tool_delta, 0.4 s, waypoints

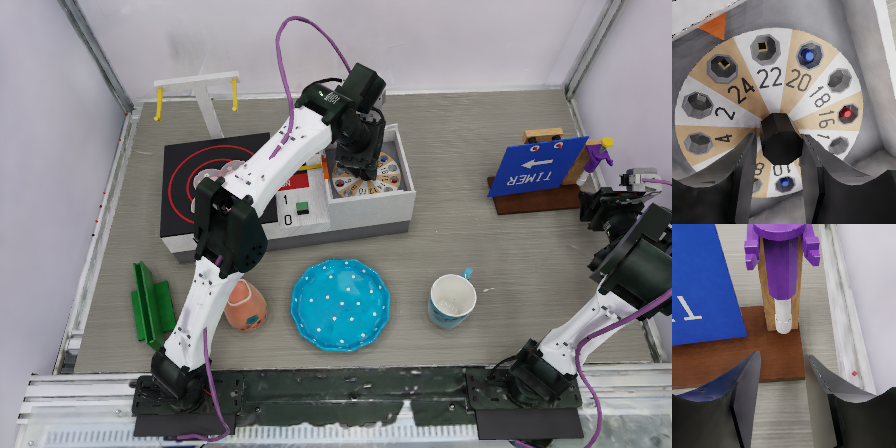R 508 852 568, -1 13 99, 100 1 1, 32. L 36 796 601, 30 89 35, 93 -19 -31, 31. Camera 938, -3 86 51, 100 3 0

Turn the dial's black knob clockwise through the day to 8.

R500500500500500500501 L502501501500499607489
